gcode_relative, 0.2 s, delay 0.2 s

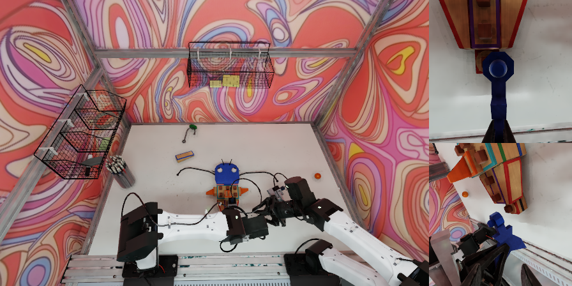R 150 -100 134, 9 80 -60, -36 -53 -76, 39. L 101 -6 87, 28 -7 -96, -2 -100 7, 8. Camera -116 69 891, 63 -1 -78, -1 -100 0

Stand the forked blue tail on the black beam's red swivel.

T1 G91 G1 X0.0 Y0.0 Z0.0 A0.0 B0.0 C0.0 S39.3
T2 G91 G1 X-0.1 Y0.5 Z-0.2 A0.2 B0.0 C0.0 S0.0
